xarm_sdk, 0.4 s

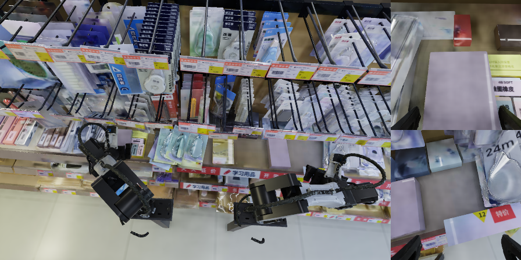R 156 -449 118, 74 -19 -65, -27 -96 -2, 93. L 255 383 49, 74 0 -68, 1 -100 1, 91. Camera -126 40 924, 48 1 -88, 5 -100 1
right.set_servo_cartesian([155.7, -448.7, 117.5, -178.3, -49.6, -17.0])
right.set_gripper_position(845)
left.set_servo_cartesian([255.1, 382.7, 48.9, 179.1, -47.4, 1.0])
left.set_gripper_position(833)

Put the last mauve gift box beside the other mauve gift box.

right.set_servo_cartesian([155.7, -448.7, 117.4, -178.3, -49.5, -17.0])
right.set_gripper_position(850)
left.set_servo_cartesian([253.2, 381.4, 38.4, 178.9, -46.5, 1.7])
left.set_gripper_position(790)
